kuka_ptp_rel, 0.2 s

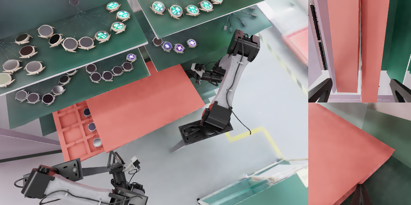R joints -41 166 80 -15 -74 -115, 355 -398 60, 60 76 -27, 80 -56 21, 0. L joints -124 196 102 -86 -55 -90, 35 113 38, 100 0 1, 1 1 -100, 92. Camera -64 -68 950, 31 -10 -94, -30 -95 0

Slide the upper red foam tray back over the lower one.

R: PTP_REL {A1 -0.03, A2 0.04, A3 -0.01, A4 -0.14, A5 0.05, A6 -0.12}
